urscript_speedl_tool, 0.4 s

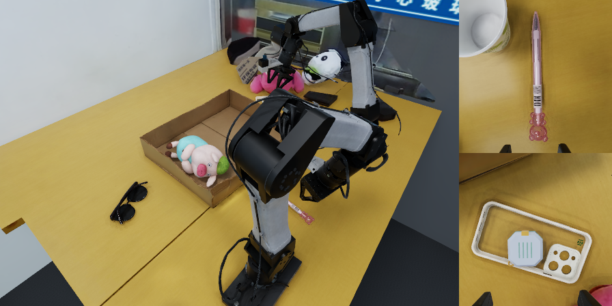R 190 546 1064, -33 94 -12, -42 -3 91, 66. L 208 550 474, -24 93 29, 80 2 59, 35. Camera 651, 0 66 75, 100 -1 0

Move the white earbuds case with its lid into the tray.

speedl(in_tool([-0.001, 0.000, 0.000, 0.01, 0.01, 0.02]), a=5) # right
rq_move(81) # right
speedl(in_tool([0.002, 0.000, 0.000, 0.00, 0.00, -0.01]), a=5) # left
rq_move(162) # left
